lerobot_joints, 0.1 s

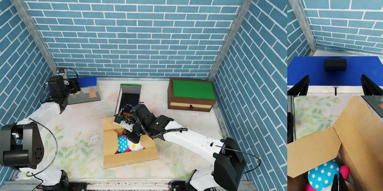R joints 50 81 63 -30 -17 -19, 212 24 175, 17 67 -72, 97 -26 -1, 0. L joints 4 94 64 10 -7 -2, 507 358 222, 92 18 -34, 19 -98 0, 84. Camera -132 -48 875, 64 -2 -77, -1 -100 2
{"right_j1.pos": 50.5, "right_j2.pos": 81.2, "right_j3.pos": 62.7, "right_j4.pos": -29.9, "right_j5.pos": -16.9, "right_j6.pos": -18.6, "right_grip.pos": 0, "left_j1.pos": 3.8, "left_j2.pos": 94.0, "left_j3.pos": 64.3, "left_j4.pos": 10.1, "left_j5.pos": -7.3, "left_j6.pos": -2.2, "left_grip.pos": 89}

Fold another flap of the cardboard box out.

{"right_j1.pos": 51.8, "right_j2.pos": 84.0, "right_j3.pos": 61.1, "right_j4.pos": -24.0, "right_j5.pos": -15.5, "right_j6.pos": -17.0, "right_grip.pos": 0, "left_j1.pos": 3.8, "left_j2.pos": 94.0, "left_j3.pos": 64.3, "left_j4.pos": 10.2, "left_j5.pos": -7.3, "left_j6.pos": -2.2, "left_grip.pos": 90}
